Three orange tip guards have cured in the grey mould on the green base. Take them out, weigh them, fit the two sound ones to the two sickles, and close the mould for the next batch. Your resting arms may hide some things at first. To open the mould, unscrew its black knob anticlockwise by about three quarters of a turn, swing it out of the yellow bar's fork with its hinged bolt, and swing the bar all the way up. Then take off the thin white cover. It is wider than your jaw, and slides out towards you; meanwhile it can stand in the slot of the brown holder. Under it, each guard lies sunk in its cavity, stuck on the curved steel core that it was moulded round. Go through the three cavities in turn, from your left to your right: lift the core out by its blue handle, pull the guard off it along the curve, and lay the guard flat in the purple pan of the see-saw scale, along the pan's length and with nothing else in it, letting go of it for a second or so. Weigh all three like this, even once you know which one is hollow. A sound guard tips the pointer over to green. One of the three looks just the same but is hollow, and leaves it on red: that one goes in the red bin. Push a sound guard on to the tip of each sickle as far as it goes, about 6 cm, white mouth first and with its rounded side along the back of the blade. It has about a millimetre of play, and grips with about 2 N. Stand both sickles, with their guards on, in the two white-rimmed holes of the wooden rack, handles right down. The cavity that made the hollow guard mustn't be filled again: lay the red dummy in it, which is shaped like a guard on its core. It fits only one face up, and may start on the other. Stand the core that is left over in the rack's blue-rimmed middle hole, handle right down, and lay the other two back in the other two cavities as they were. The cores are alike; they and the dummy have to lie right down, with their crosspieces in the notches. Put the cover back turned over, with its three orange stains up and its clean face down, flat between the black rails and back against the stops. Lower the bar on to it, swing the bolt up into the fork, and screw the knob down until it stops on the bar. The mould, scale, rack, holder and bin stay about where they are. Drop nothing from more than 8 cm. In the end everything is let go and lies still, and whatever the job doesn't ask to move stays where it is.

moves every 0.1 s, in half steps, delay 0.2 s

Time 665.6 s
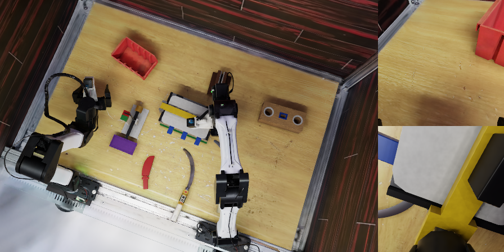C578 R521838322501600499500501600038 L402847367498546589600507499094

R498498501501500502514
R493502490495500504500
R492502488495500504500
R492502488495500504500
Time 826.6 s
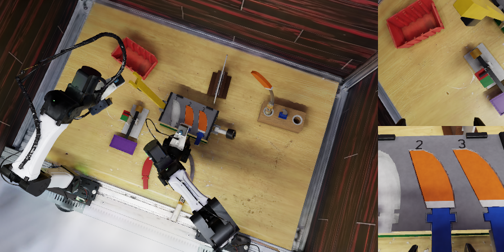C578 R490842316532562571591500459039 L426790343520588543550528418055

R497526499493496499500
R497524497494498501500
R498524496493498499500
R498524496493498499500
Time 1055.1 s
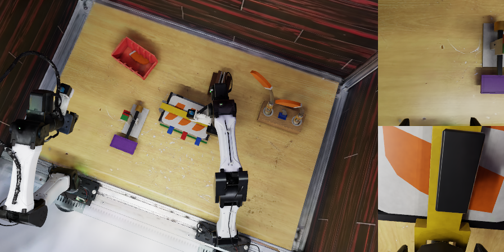C578 R521840323501600499530501596055 L394802327514591539594500465049

R499490503
R499492503
R498496501
hold
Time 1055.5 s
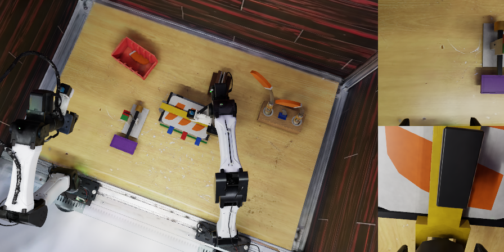C578 R521839323501600499530501596055 L394802327514591539594500465049

hold
hold
R500504500
R500504500
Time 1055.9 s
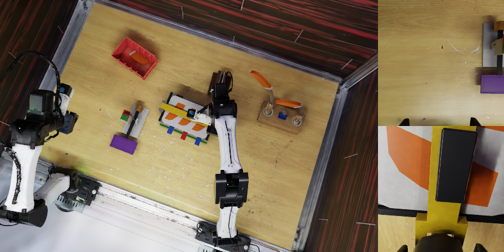C578 R521838323501600500530500595055 L394802327514591539594500465049

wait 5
R501504497500484500500
R503504497500468500500
R506502495500454500500
R508500494500446500500
R507498497500458500474
R505496498500472500475
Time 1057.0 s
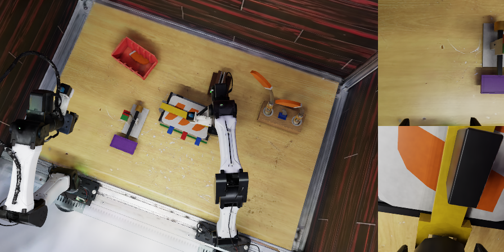C578 R521839323501600500518500598055 L394802327514591539594500465049

R504496498500482500485
R502496499502488499492
R502496499502492499492
R502496499502494499492
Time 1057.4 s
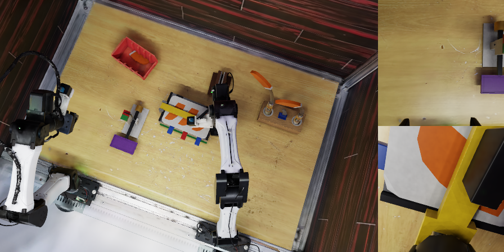C578 R521839323501600499506501600038 L394802327514591539594500465049

R496496502502522499490
R491498504500550500490
R491498504500590500490
R493498503500620500490
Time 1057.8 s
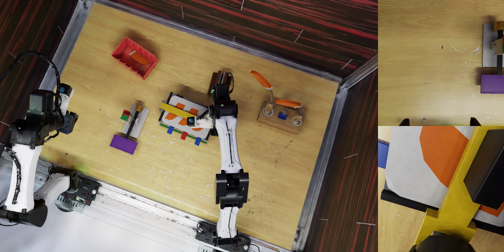C578 R522839323501600499507501600038 L394802327514591539594500465049

R495498504503640501490
R495498504503650501490
R495500504503654501490
R495500504503656501490
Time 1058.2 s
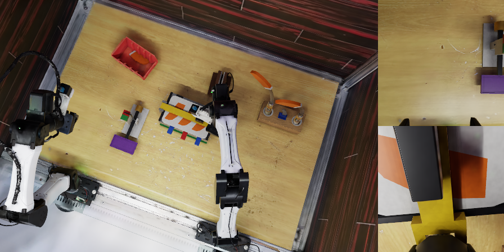C578 R522839323501600499556500583038 L394802327514591539594500465049

R496500506503658501490
R494500507503658501490
R494500507503658501490
R496500506503658501490
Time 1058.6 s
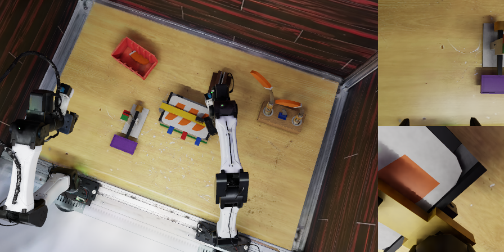C578 R522840322501600499597500525038 L394802327514591539594500465049

R496498506502616499490
R496498506502574499490
R495498504502540499490
R496498506502524499490
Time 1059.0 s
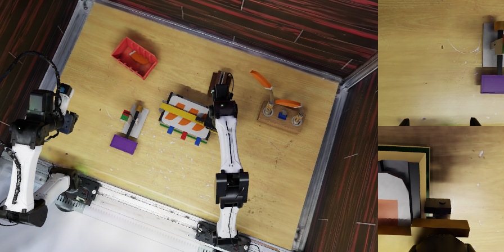C578 R521840322500600499593500462038 L394802327514591539594500465049

R496498506502516499490
R496498506502510499490
R496498506502506499490
R498498505
